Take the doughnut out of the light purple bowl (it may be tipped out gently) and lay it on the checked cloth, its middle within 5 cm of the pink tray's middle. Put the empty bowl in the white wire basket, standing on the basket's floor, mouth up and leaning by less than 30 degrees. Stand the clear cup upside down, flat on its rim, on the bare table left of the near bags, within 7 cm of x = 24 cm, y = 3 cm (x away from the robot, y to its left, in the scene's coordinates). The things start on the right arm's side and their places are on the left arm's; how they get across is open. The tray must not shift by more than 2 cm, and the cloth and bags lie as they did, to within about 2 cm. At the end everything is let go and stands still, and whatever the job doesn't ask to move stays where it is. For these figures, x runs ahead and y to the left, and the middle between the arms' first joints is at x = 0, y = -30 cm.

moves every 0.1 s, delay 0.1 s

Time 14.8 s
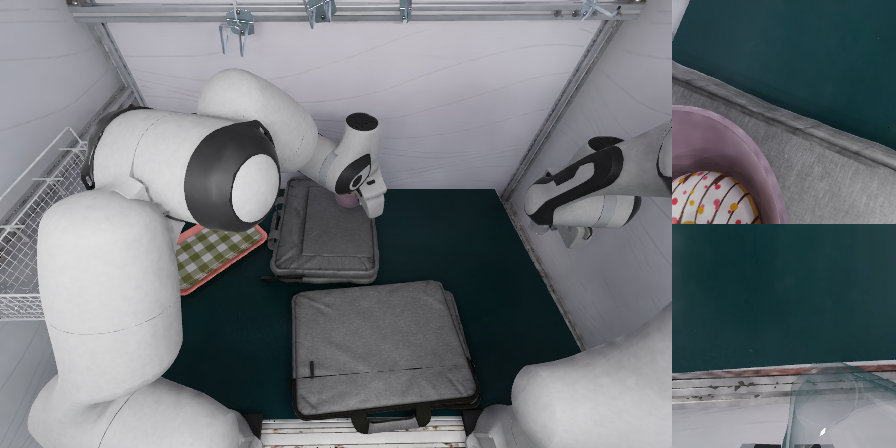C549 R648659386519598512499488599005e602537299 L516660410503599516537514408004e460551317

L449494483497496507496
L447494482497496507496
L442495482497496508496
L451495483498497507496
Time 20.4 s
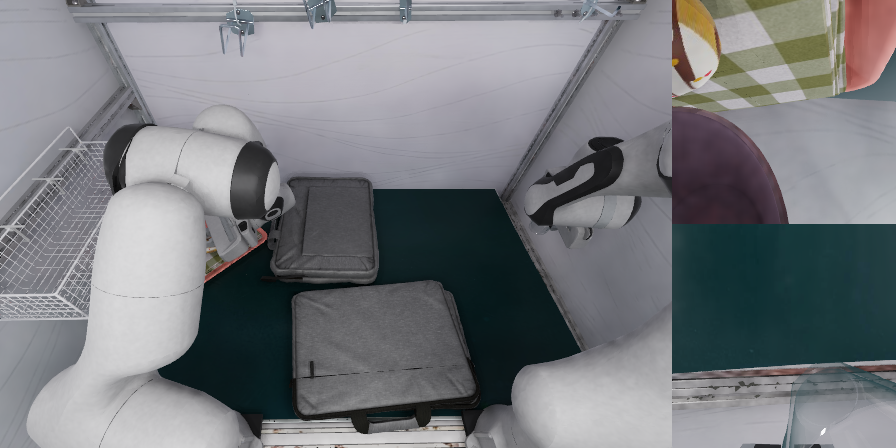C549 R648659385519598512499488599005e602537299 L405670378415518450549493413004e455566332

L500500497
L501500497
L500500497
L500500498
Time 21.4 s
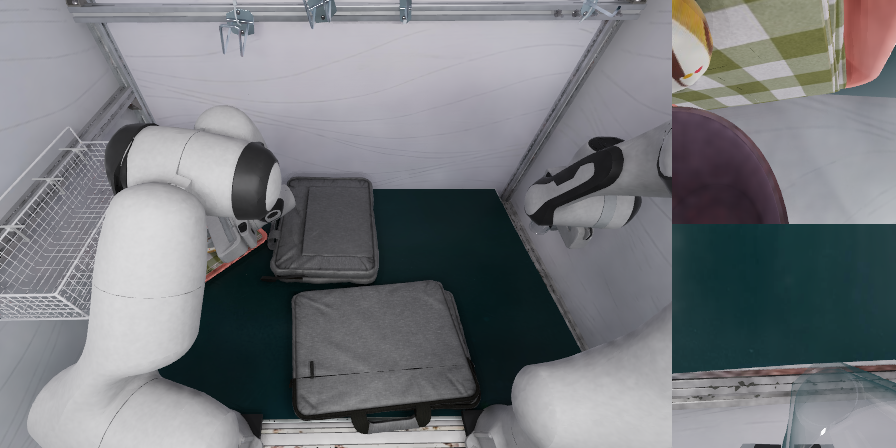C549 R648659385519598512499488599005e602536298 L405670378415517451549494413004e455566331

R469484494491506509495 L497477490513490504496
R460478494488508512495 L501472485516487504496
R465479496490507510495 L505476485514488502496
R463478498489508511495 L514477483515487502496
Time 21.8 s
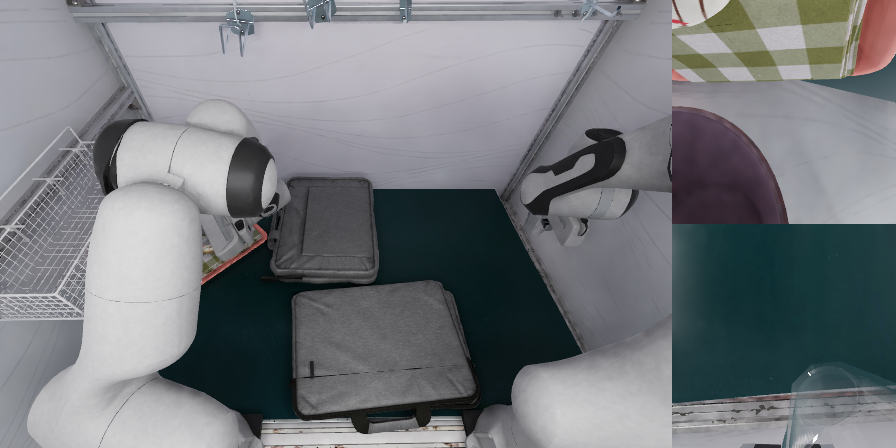C549 R640656383512599503503496600005e601535295 L403665376417518447555506417004e454563329

R461478497488509512495 L522479480516486503496
R466483499489508510495 L522484482513488503496
R463481499489508511495 L526483481514488504496
R460480498488508512495 L529483479515487504496
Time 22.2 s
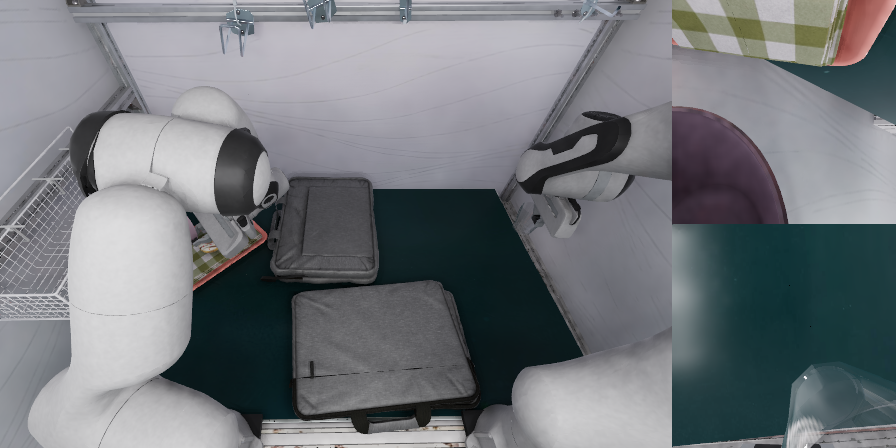C549 R629650381501600492511508599005e598533290 L408659372423524441564522426004e454557325

R465482499489507511495 L525485482513489503496
R462480500489508511495 L527483481514488503496
R459478499488509512495 L529482480516487504496
R464481500489507511495 L525484482514488503496
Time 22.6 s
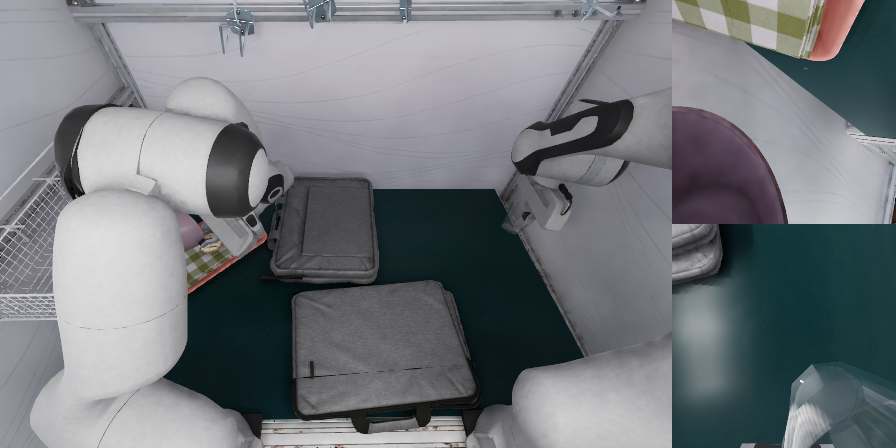C549 R619645378490598482516520597005e597532289 L416655368428529436570536438004e455552320

R461480500488507511495 L527483481514488503496
R457479500487508512495 L529481479516487503496
R462482501489507511495 L525484481513488503496
R459481501489507512495 L526482481514488503496
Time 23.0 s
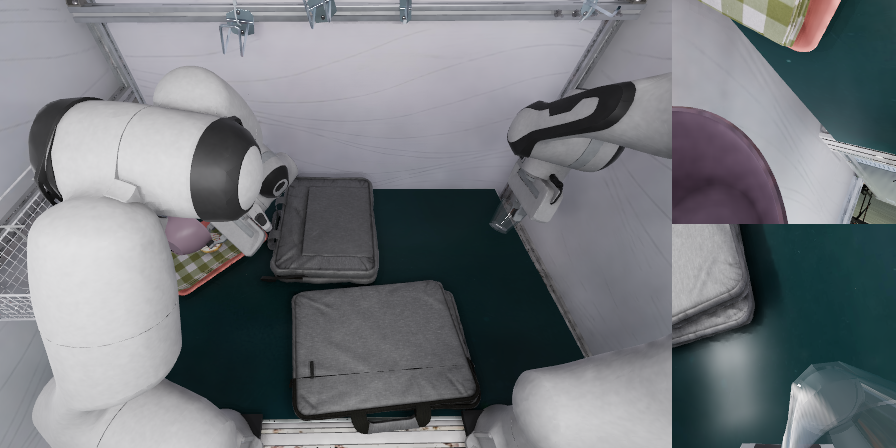C549 R608640377479594473520532593005e596532288 L423650363434535434573548452004e454548315

R457480500488508513495 L528480480516487503496
R462483500489507511495 L524483483514488502496
R459482500488507511495 L524479482514488503496
R456481500487508512495 L523476482516487503496
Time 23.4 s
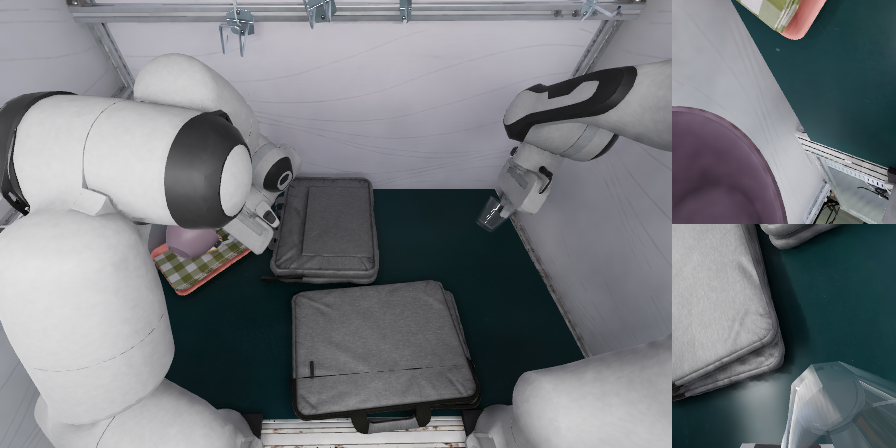C549 R598635375467588466523542588005e596532288 L430646359439542433575557467004e453543308

R461483501488506511495 L520479484513488502496
R458483502488506512495 L519474485514488502496
R455483501487507513495 L518470485516486503496
R460486503488506511495 L515474487514488503496
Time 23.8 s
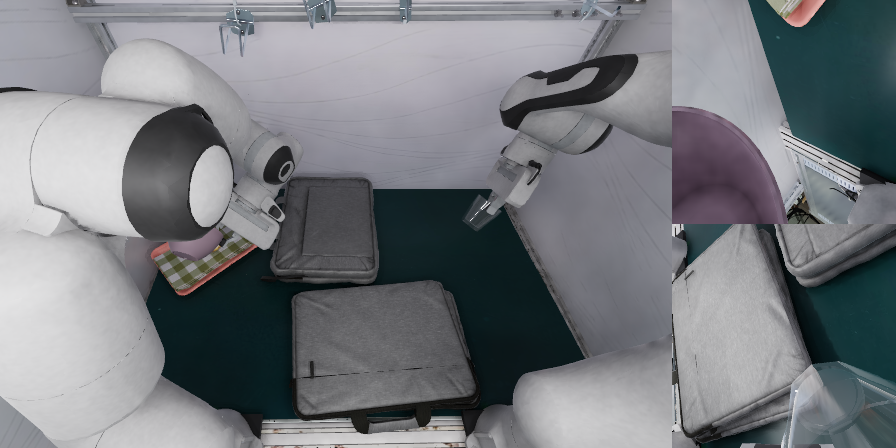C549 R587630372455580460523553581005e595532289 L434639356444548433574565484004e451539301

R458486503487506511495 L513469487515488503496
R455485503486507512495 L512465487516487503496
R460487503488506511495 L510469488513488502496
R457487503487506512495 L508464489514488502496
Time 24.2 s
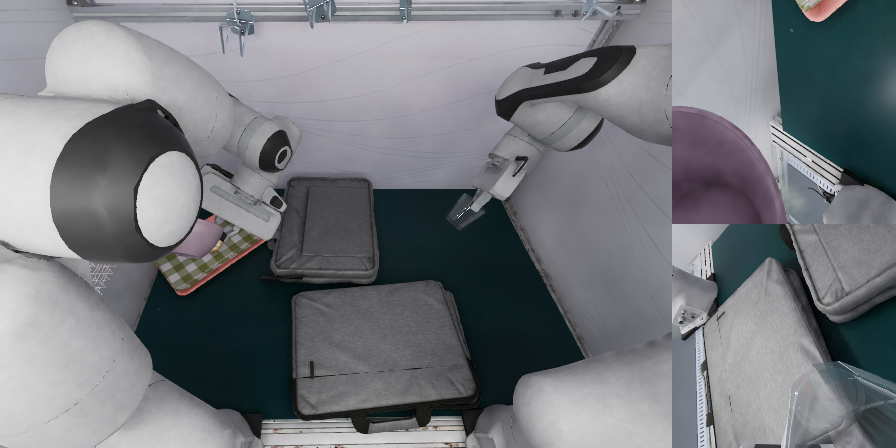C549 R576627371445571456523564574005e594533289 L437630354448555435571570502004e447535292

R454486502486506513495 L506460490516487502496
R459487503488505511495 L505465491514488502496
R458487503488505511495 L504461492514488502496
R456486502487506512495 L502458492515487502496
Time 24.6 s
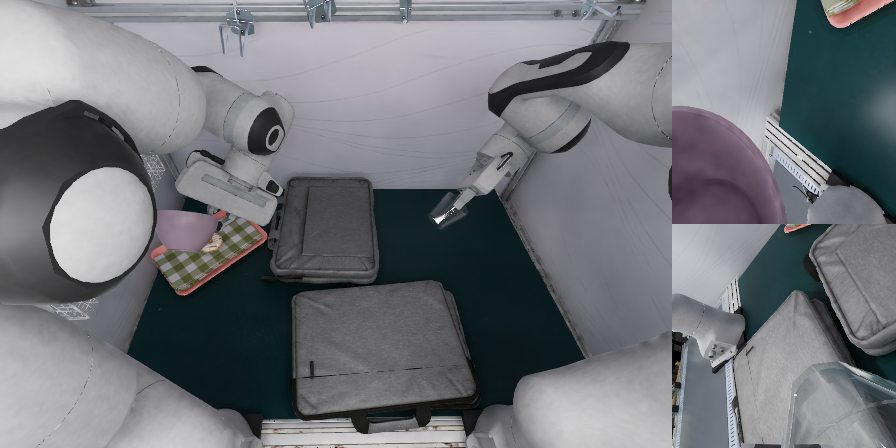C549 R565624369436561453521573565005e593533291 L437620353451562438567572520004e443532283

R459487502488505512495 L501461494513488502496
R457488501487506512495 L500457495514488502496
R454489500487506513495 L499454496515487502496
R457490499488505512495 L499457498514488502496
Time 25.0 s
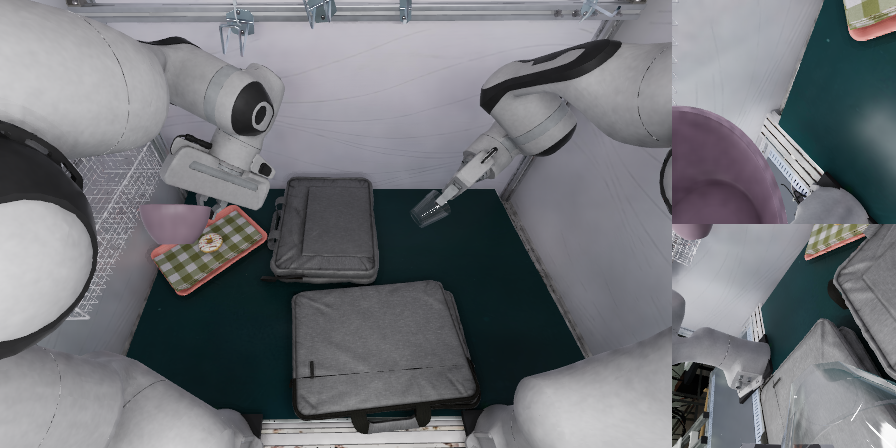C549 R554620369427548452517581556005e592533292 L437609351455568443560571537004e439530274

R455490497487505513495 L498454499515488502496
R453490496486506513495 L497451500516487503496
R458490497487506512495 L497456500514489503496
R455491496487506513495 L494455501514489504496
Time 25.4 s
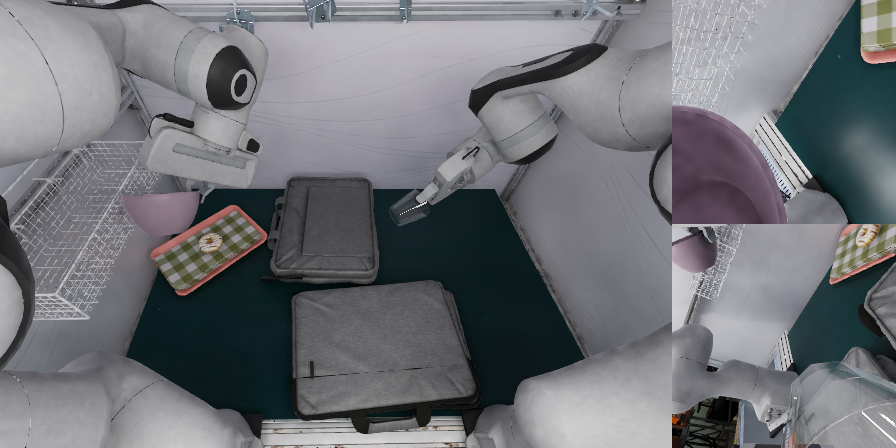C549 R542618368419535453511588546005e591534294 L435596351459575449553566554004e435530266

R453490496487506514495 L490456501515488505496
R458491497488505512495 L490462502513490505496
R456491496488506512495 L484464503514489505496
R453491497487506513495 L479466504515488506496
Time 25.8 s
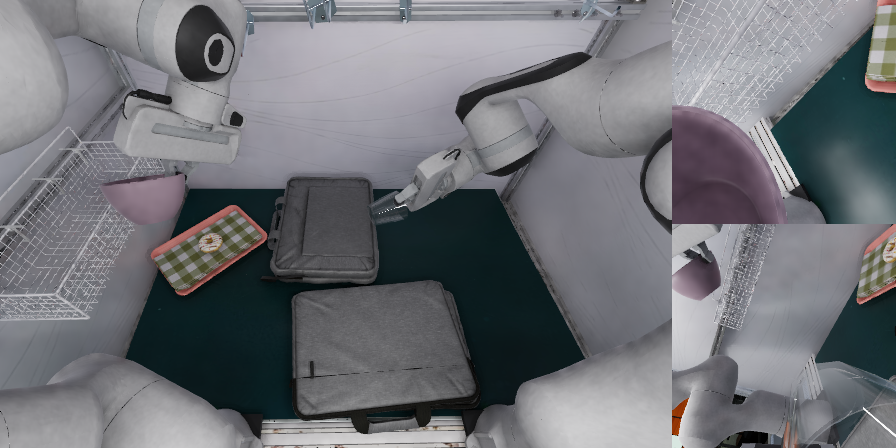C549 R530616366413522455505593537005e589534294 L431586351461580455543559568004e433530260

R458491498488506512495 L480471504513490505496
R456493497488506513495 L474474505515489505496
R453493498487507513495 L469477507516489505496
R458494499488506512495 L471481508515490504496
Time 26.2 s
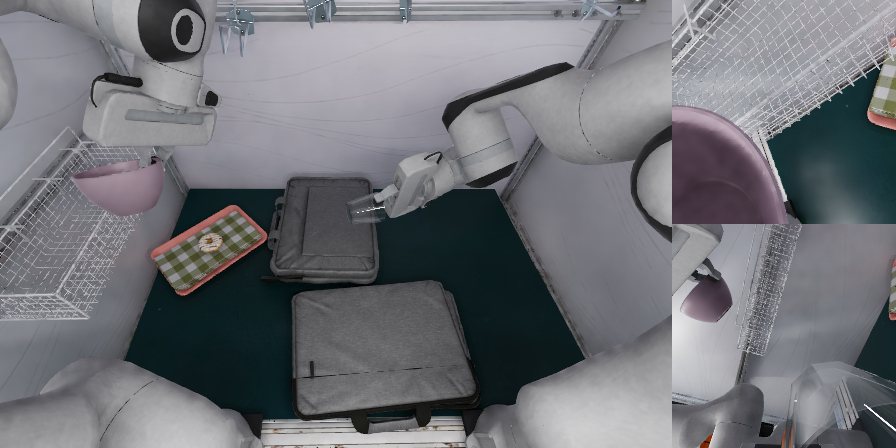C549 R518614364409507459496596526005e587535296 L423579351460583462531552580004e432531256

R457495499489506511495 L466484509515490504496
R456495500489506511495 L461487511516490504496
R457495501489507511495 L460490511515490504496
R456495500489507511495 L457492510515490504496
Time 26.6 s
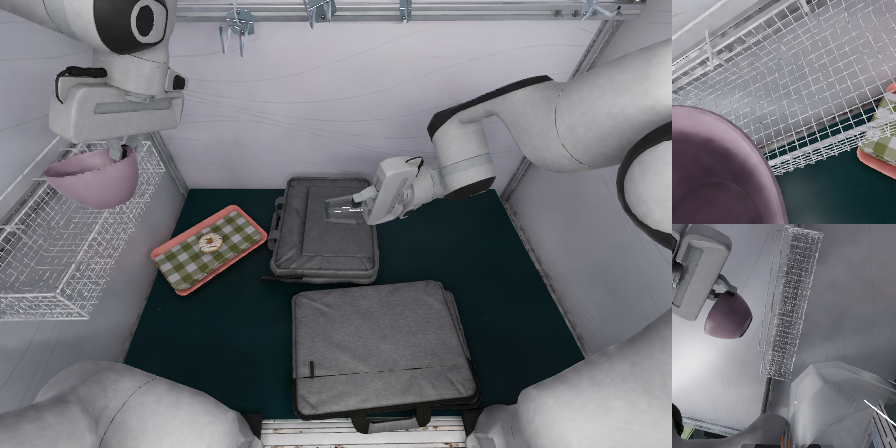C549 R507612363407494464487598517005e585536297 L411576354460586469520541589004e431531252

R456496500488507511495 L457494510515490505496
R458496501489507511495 L459495509515491505496
R467497502491505508495 L471496506512493503496
R472498503493504507495 L476497505510494503496
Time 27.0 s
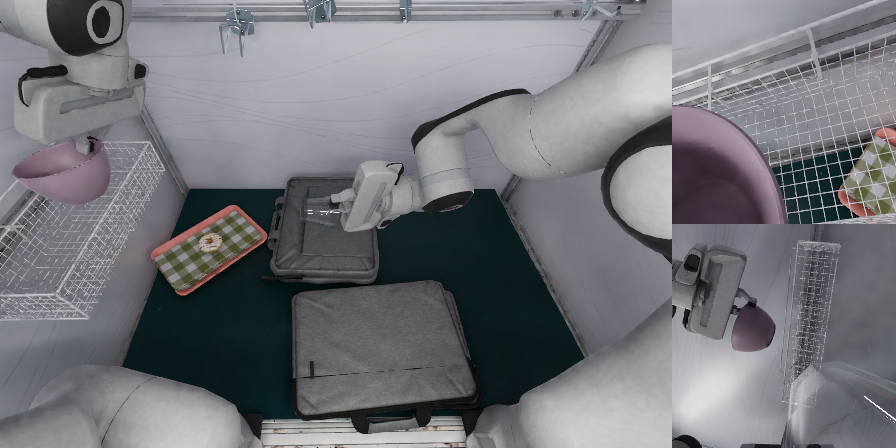C549 R496611361406482471479597508005e582537299 L399574356459588476509530595004e431531251

R475497504494504506495 L479497505509495503496
R477497505494504506495 L480497505509496503496
R478497504494504506495 L482497505508496502496
R480498504495503505495 L485497503507497502496
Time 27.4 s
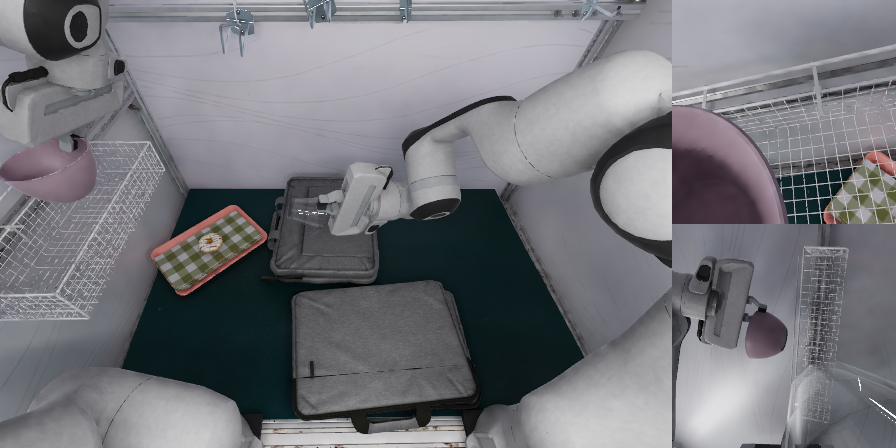C549 R491611361406477475475597504005e581537300 L393574357458588480504524597004e430532250

R482498504495503505495 L487497503506498502496
R483498505496503504495 L489497503506498502496
R484498505496503504495 L490497503506498502496
R484498504496503504495 L490497503505498501496
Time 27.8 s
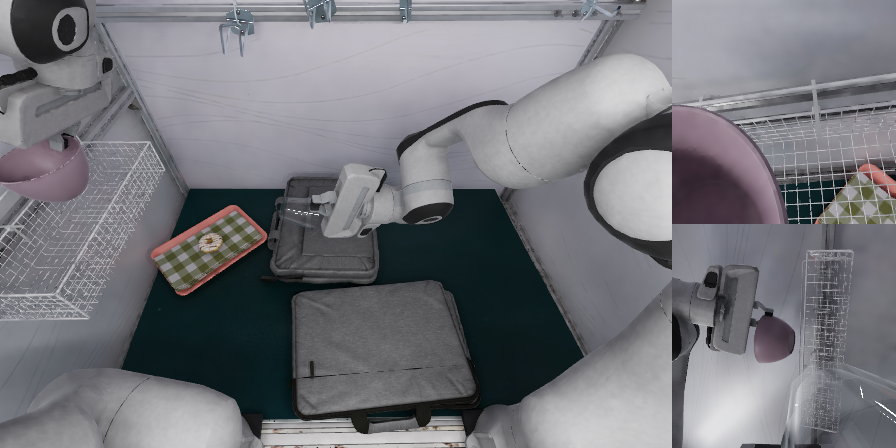C549 R488610360406473477472596502005e580538301 L389574358457589482501520598004e430532249

R484498504496502504495 L490497502505498501496
R487499504497502503495 L493497502504499501496
R489499505498502503495 L495497502504500501496
R491499506498502502495 L497497502503500501496
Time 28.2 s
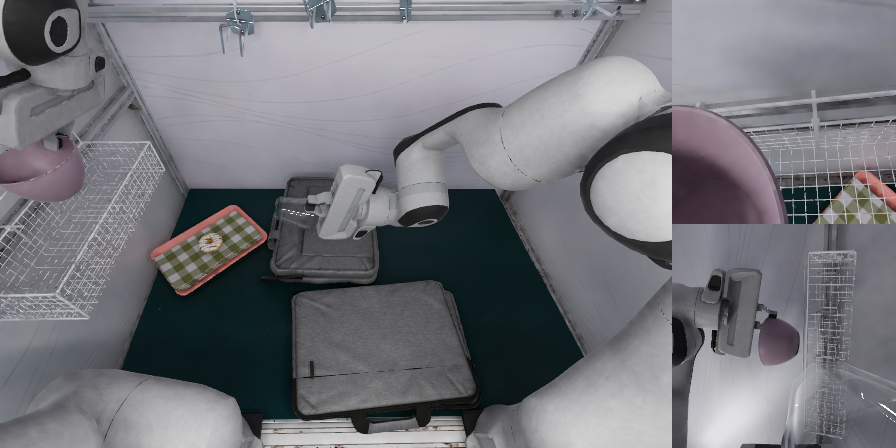C549 R486610360407472478471596501005e579538302 L387574358457589483499518598004e430532249

R492499506498502502495 L498497501
R492499505 L498497501
R492498505 L498497501
R493499504 L499497501
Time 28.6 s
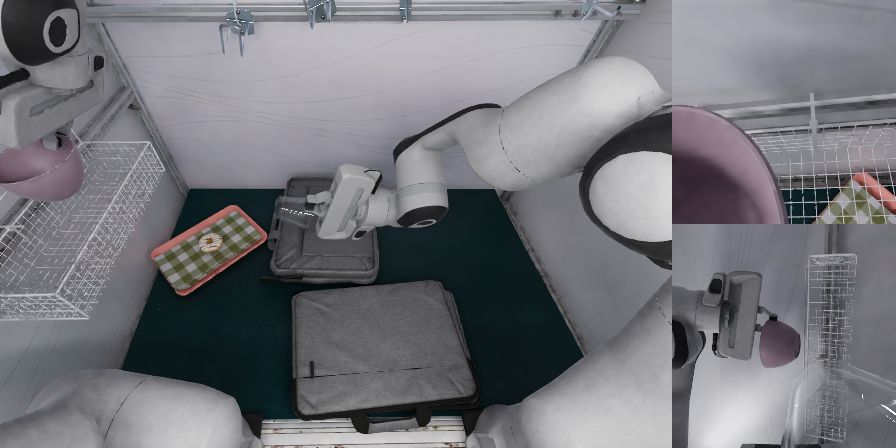C549 R485610360407471480470595500005e579538302 L387574359457589484499517599004e430532249

R494499504
R496499504
R498499504
R499499504
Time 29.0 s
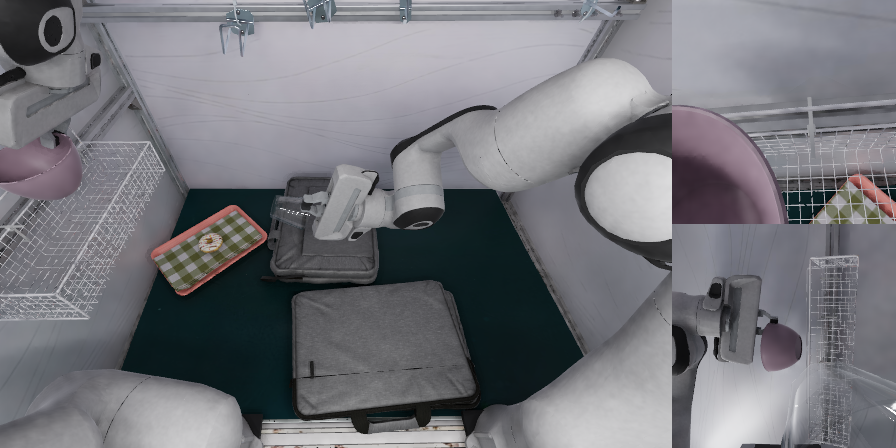C549 R484610361407469481469595499005e578539302 L386573359457589486499515599004e430532249

R500500503
hold
hold
hold
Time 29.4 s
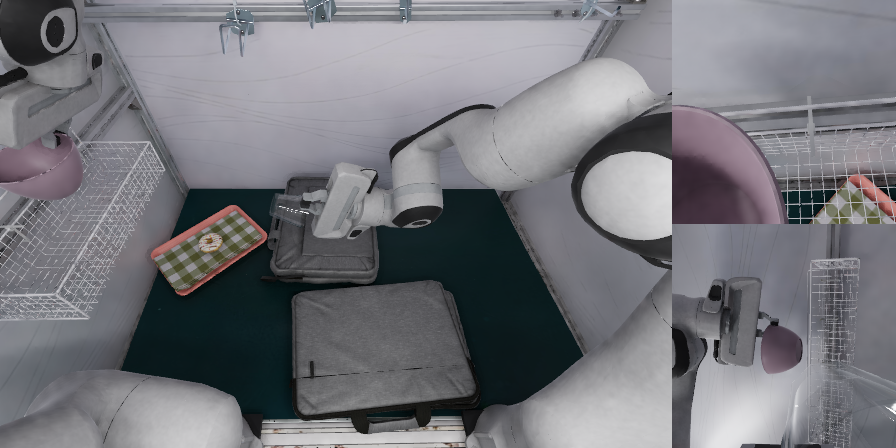C549 R484610362407469481469595499005e578539303 L387573359456589486499515599004e431532248

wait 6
L498511500500500500506
L496522501
L495536501
L494545501
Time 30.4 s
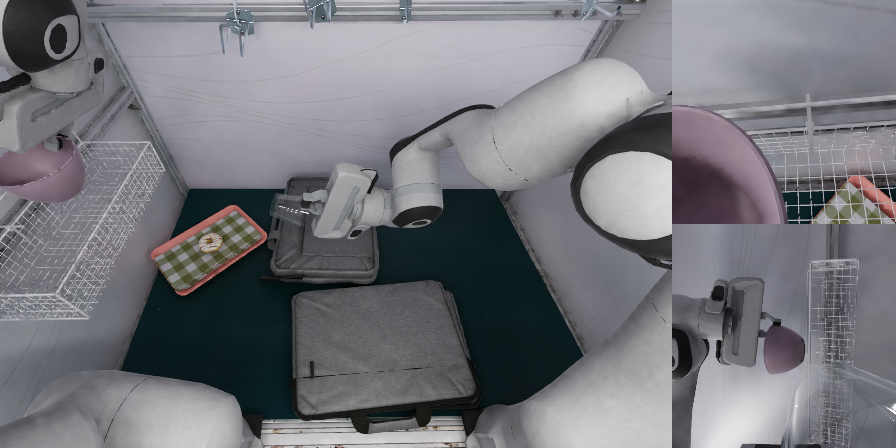C549 R484610362407469481469595499005e578539303 L386577359456589486499515599004e431532248

L494541500
L495543500
L496544501
L497533501
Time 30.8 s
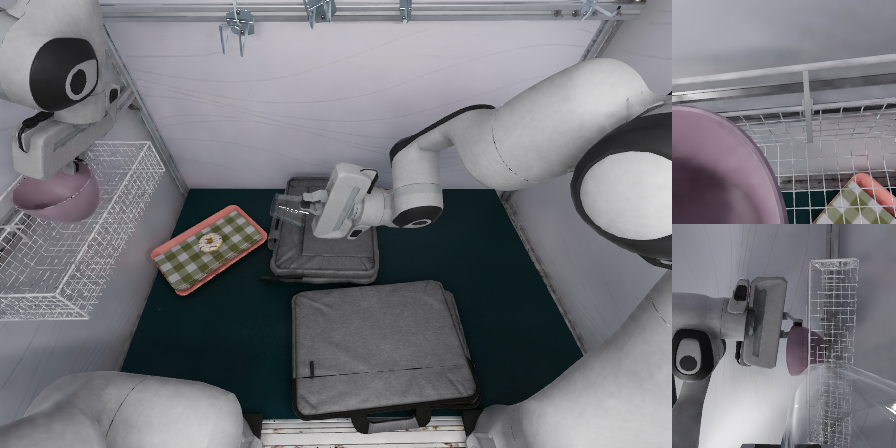C549 R484610362407470481469595499005e578539303 L385590359456589486499515599004e431532249

L497528501
L497523502
L497518502
L497516502
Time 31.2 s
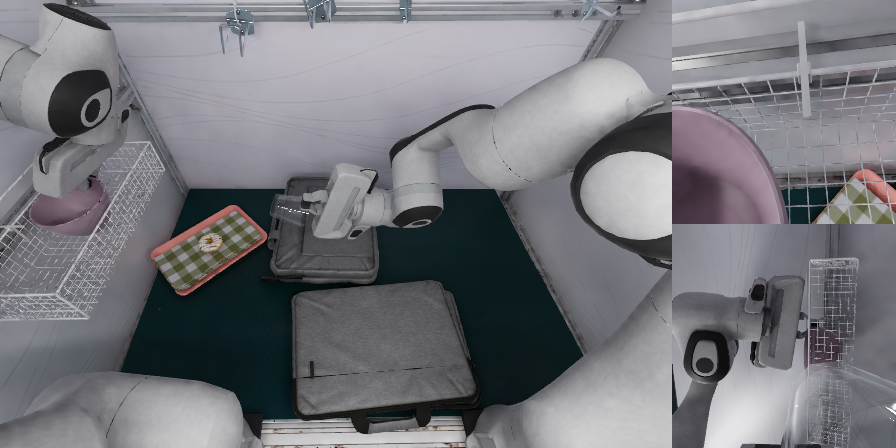C549 R484610361407470481469595499005e578539303 L385598359456589486500515599004e431532249

L497510502
L497506502
L496503502500500500519
L496502502500500500519
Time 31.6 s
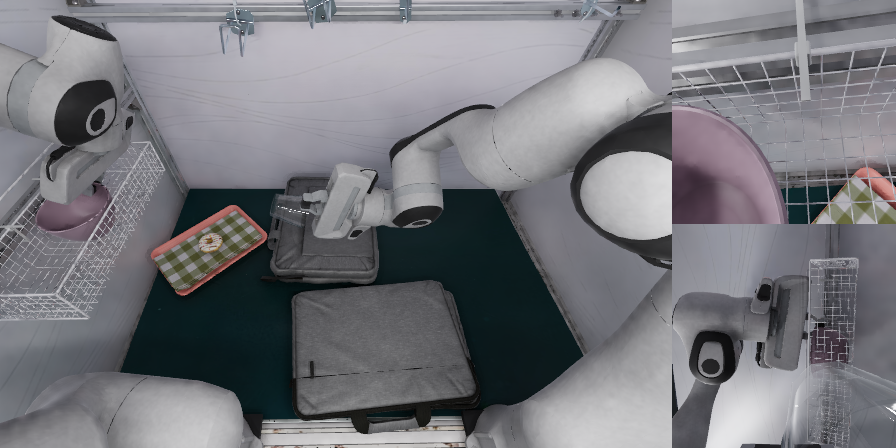C549 R484610361407470481469595499005e578539303 L385600359456589486500515599011e431532250

L496502502500500500513
L497503502
L498502502
L500502502
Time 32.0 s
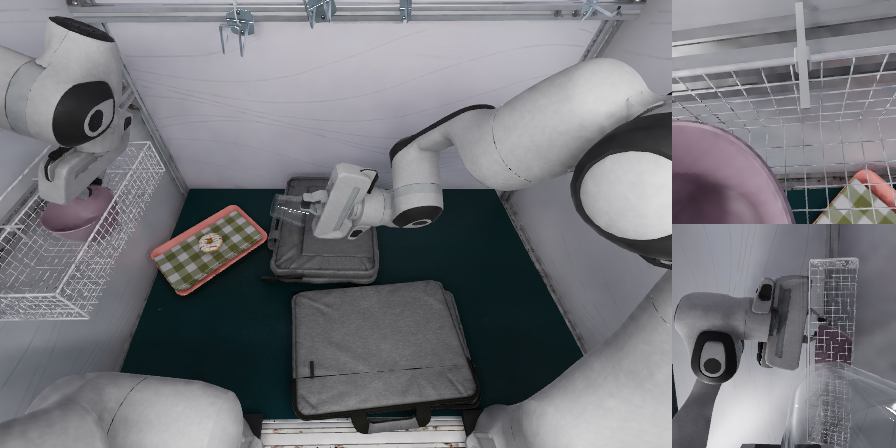C549 R484610361407470481469595499005e578539303 L384600359456589486499515599023e431531250

L503487501
L505472501
L511454501500500498500
L517441499499500496500
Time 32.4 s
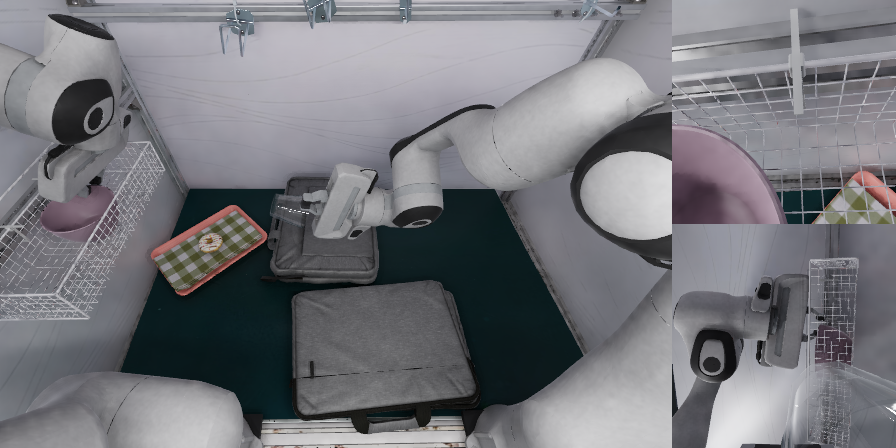C549 R484610361407470481469595499005e578539303 L384597360455588486499514599023e431531250

L530443498500500491540
L539451497500500486540
L547468497501500482540
L551482497501501479519
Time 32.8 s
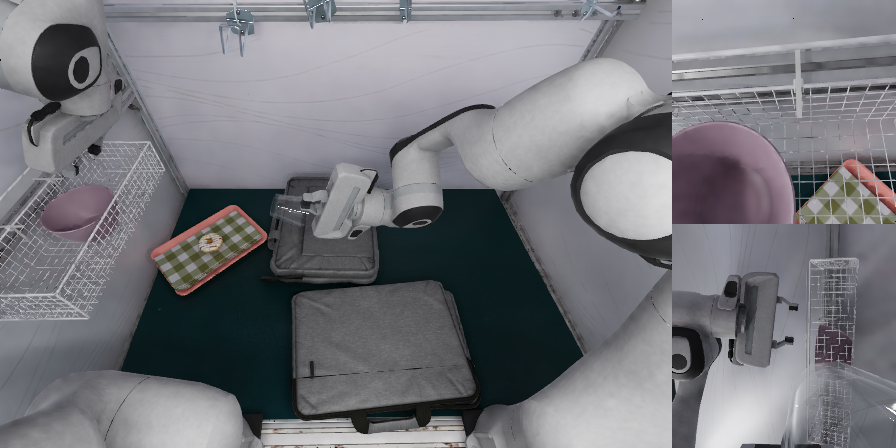C549 R484610361407470481469595499005e578539303 L393583361464592488498512599071e431532249

L543491497500501482507
L544495496500501481500
L547497495501501480500
L544496495501501481500
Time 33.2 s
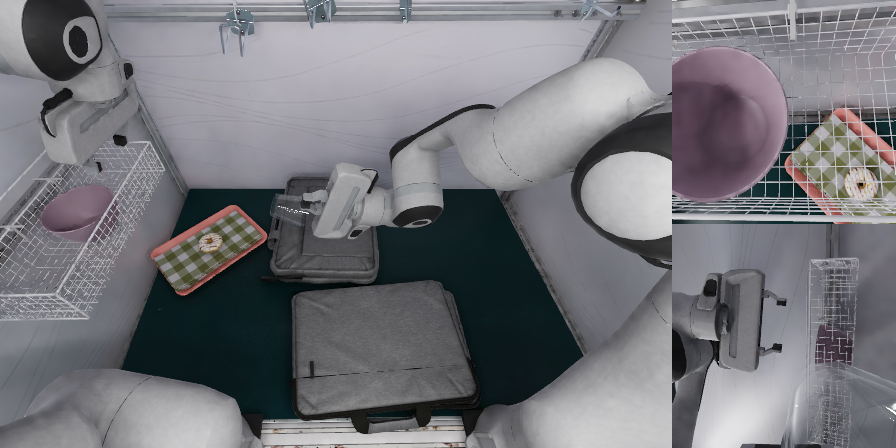C549 R484610361407470481469595499005e578539303 L404583361479597490499510599078e430532248

L547497494501501481500
L550500494501500480500
L547501493501500482500
L549505493502500482500
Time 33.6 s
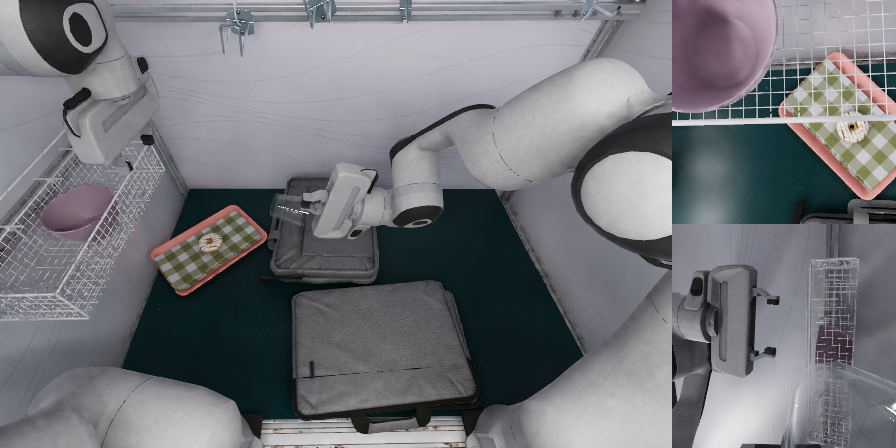C549 R484610361407470480469595499005e578539303 L418584363498600492500508600078e430532247

L551508492502499482500
L550509493503499482500
L551511493503499482500
L551513494504499482500
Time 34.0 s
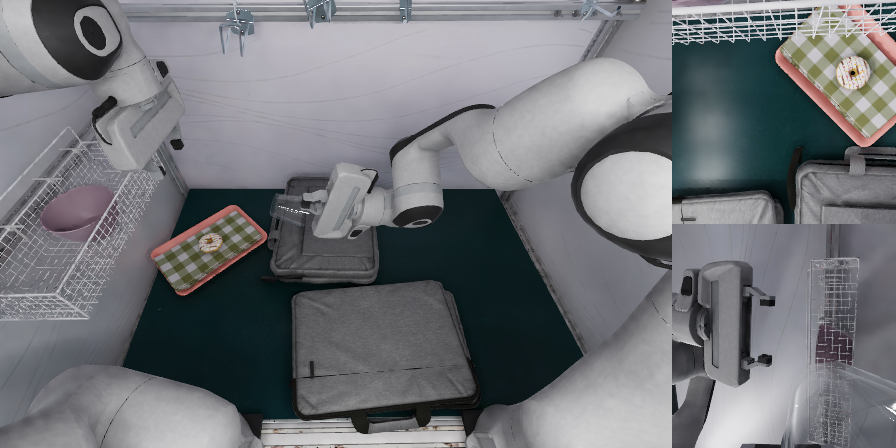C549 R484610361407470480469595499005e578539303 L429587363513599493501507600078e429532247

L551514494504499482500
L552515493504498483500
L552516493503498483500
L553516493503498483500
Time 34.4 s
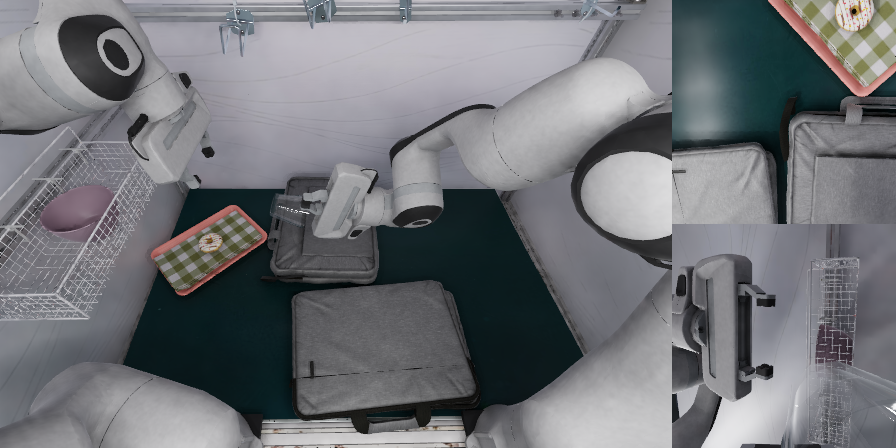C549 R484610361407470480469595499005e578539303 L444593363530595496500504600078e427533246

L540510493503499487500
L539511493503499488500
L541513493503499487500
L545515493503499486500
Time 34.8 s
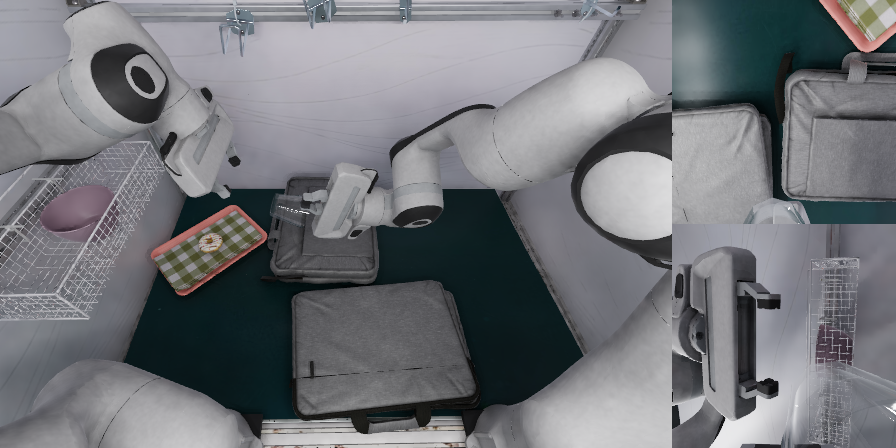C549 R484610361407470480469595499005e578539303 L455598364541591498499503600078e426533246

L545521493503500488500
L541524493503501490500
L536524494503501492500
L526517495503502494500
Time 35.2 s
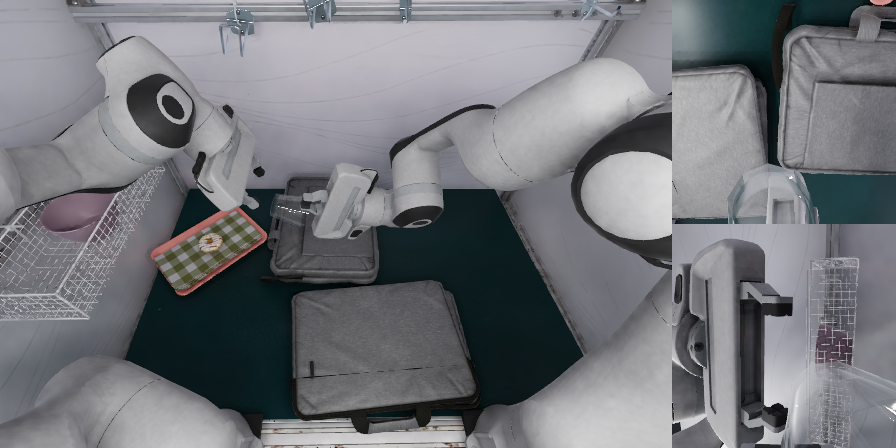C549 R484610361407470480469595499005e578539303 L465605363549587500497502600078e426533247

L521515497502502496500
L517513498502502496500
L517513499502503497500
L516512499502503497500
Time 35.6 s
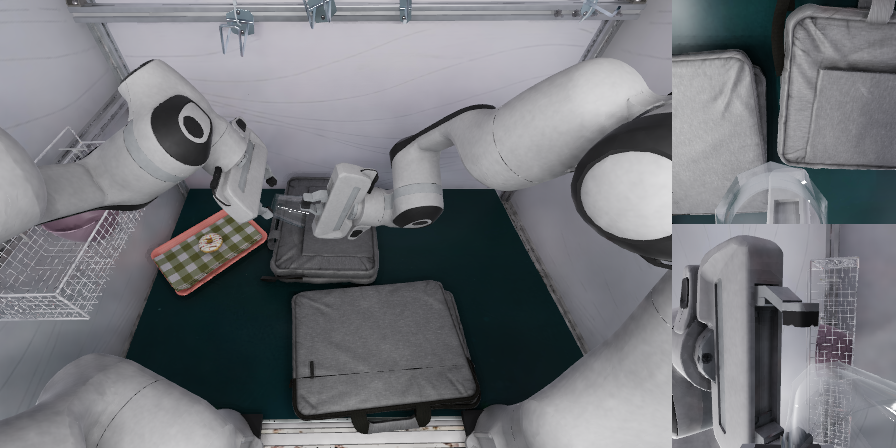C549 R484610361407470480469595499005e578539303 L470611362551586501496502600078e426533248

L514510499502503498500
L513508499502503498500
L513507499502502497500
L513507499502502497500
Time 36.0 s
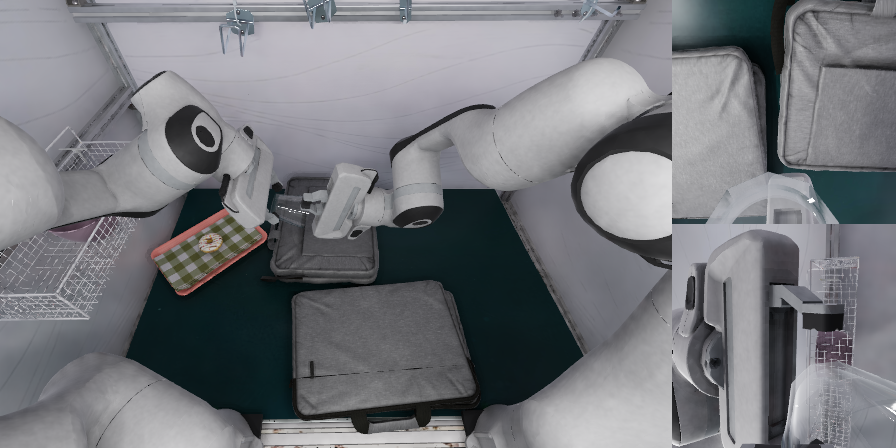C549 R484610361407470481469595499005e578539303 L472614362551586501496501600078e426532250

L512507499502502497500
L511505499502503498500
L509502499502503498500
L508500499502503498500
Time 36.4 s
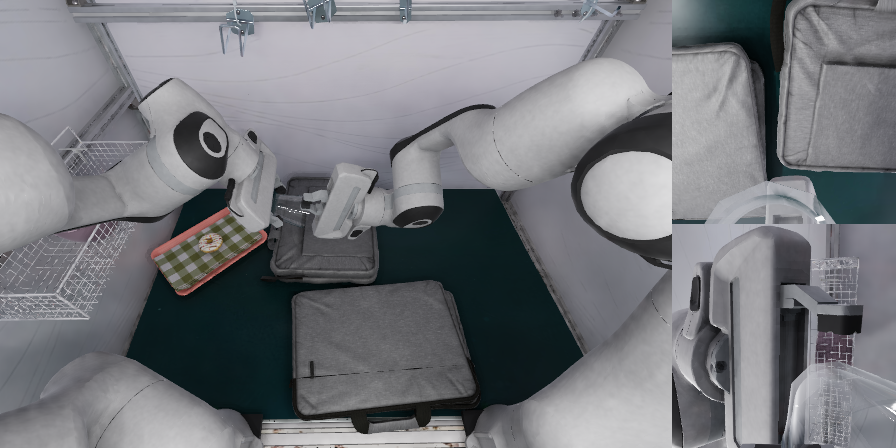C549 R484610361407470481469595499005e578539303 L474616362551586501496501600078e427532251

L508499499502503497495
L507499499502502497495
L507499499502502497493
L506499499501502498493
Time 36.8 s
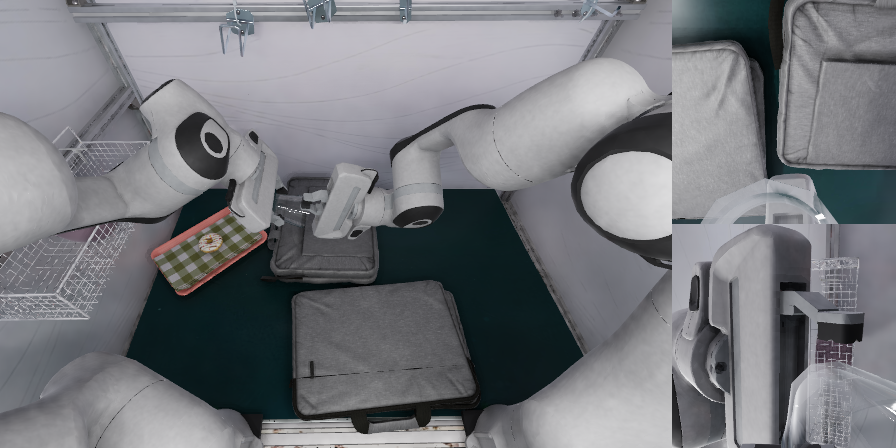C549 R484610361407470481469595499005e578539303 L474616362552585501497501600069e427532251

L504499499501501499493
R498499498 L501499500500501500493
R498500498 L500499500500500500495
R498500497 L499499501500500500493
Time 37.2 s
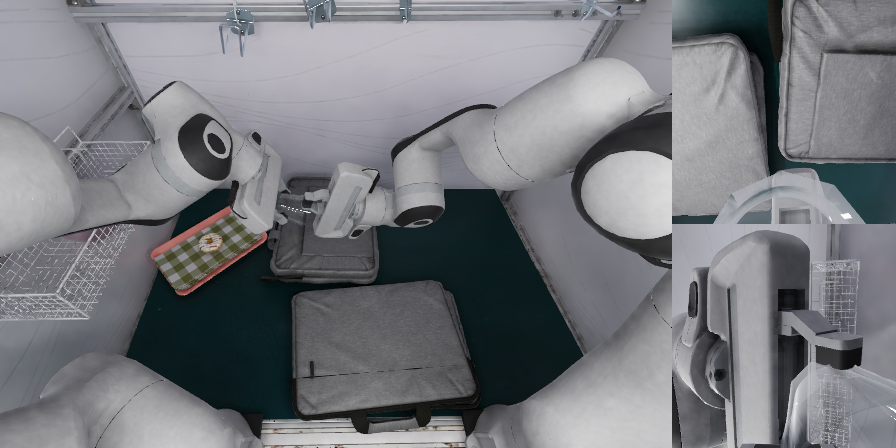C549 R485610362407469481469595499005e578539303 L476616362553585501499500600056e427532251

R497500497 L499499501500500500495
R498500498 L499499501500500500495
R498500498 L499499501500500500506
R498500498
R498500498
R498500498
R498500498
R498500498
R498500498
R498500498
R498500498
R498500498
R498500498 L499499502
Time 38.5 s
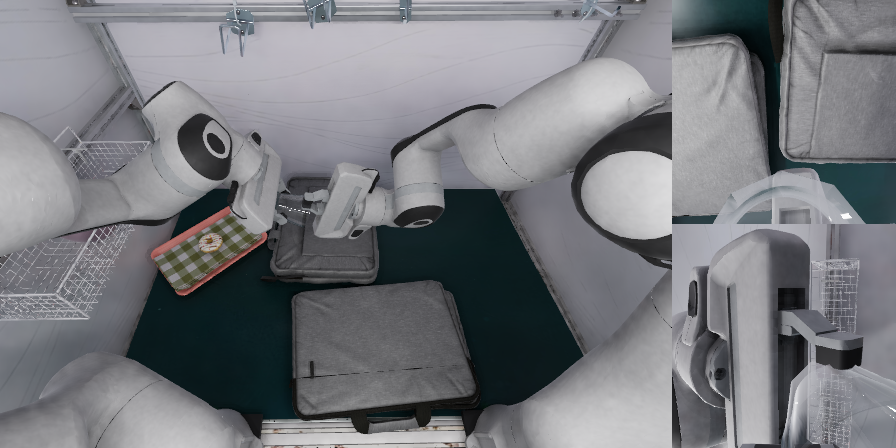C549 R484610362407470481469595499005e578539303 L475616362553585500499500600055e427532251

R499500499 L500499502
R499499499 L500499502
L500499502
L500499502
L500499502
L500499502
L500499502
L500499502
R499499499501499500518 L500499502
R499499499501499500518 L500499502
R499499499500500500517 L500499502
R503501504
R507503509 L502501499
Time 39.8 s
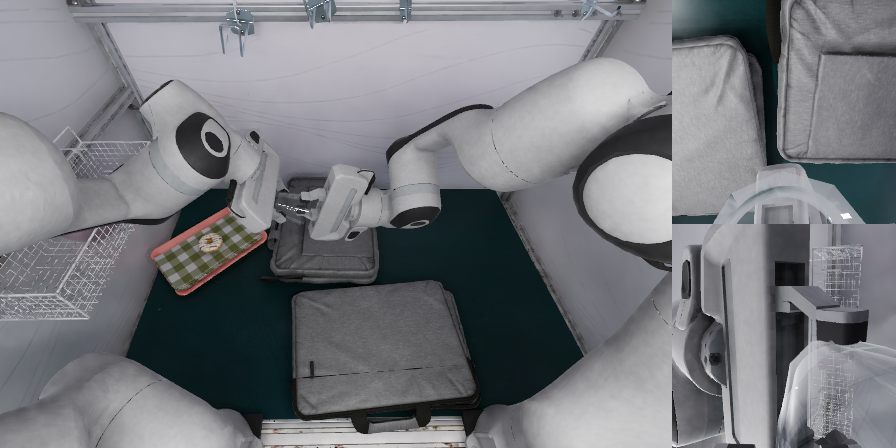C549 R482609359407469478469595499024e578539302 L475616362553585501499500600055e427532251

R507503510 L502501499
R516506511 L502501499
R522508511 L502501499
R533512510 L492497498
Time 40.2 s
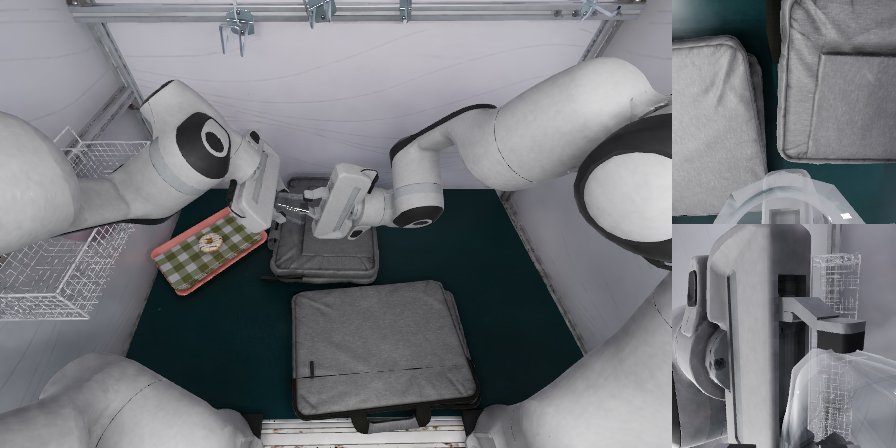C549 R485610361407470480469595500024e578539302 L475616362553585501499500600055e428532251

R540513509 L481494497499499501500
R533510506 L480493497
R532506507 L472499492497497506500
R531503507501498502500 L467506485496495511500
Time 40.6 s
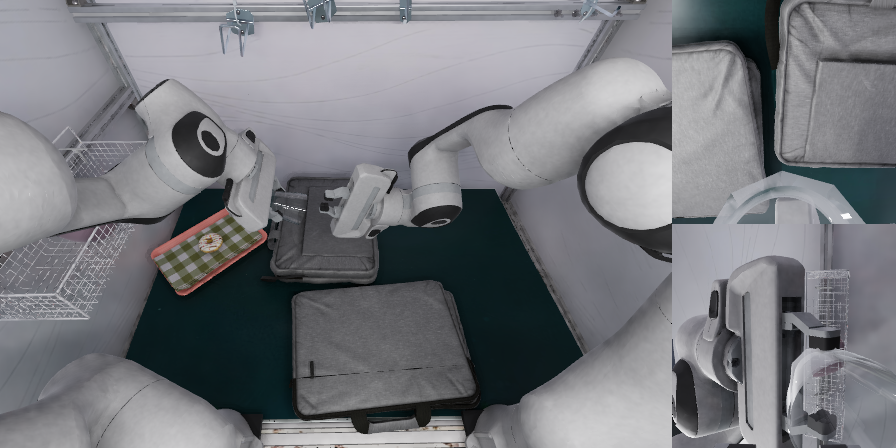C549 R495613364406471482471596499024e581539303 L472616363552585502497500600055e428532251

R529495509501498502500 L467517478493491516500
R528488512 L470526472491488519500
R522476515 L474533468491487521500
R516465516 L475536467491486522500
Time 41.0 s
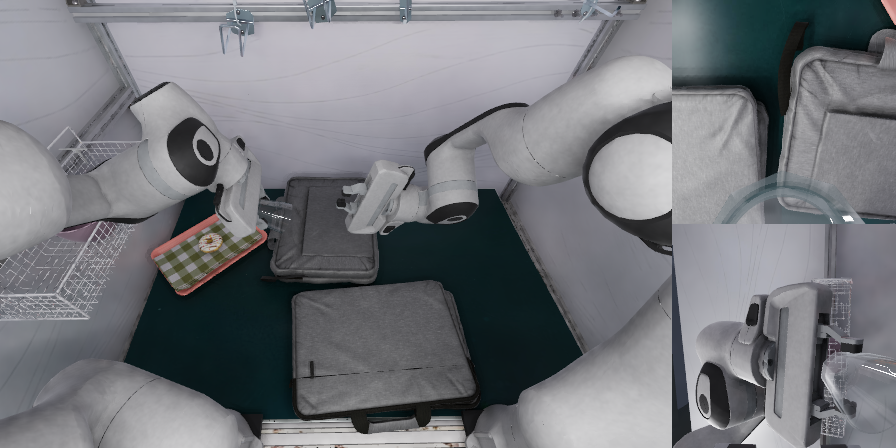C549 R504612368406470482470595500024e584538303 L464621360539592499489505599055e430532249

R508455516501497501500 L476534470492486522500
R503451516501497500500 L476532472494486521500
R500457513501497500500 L479526478496488517500
R499458514 L479525479496489517500
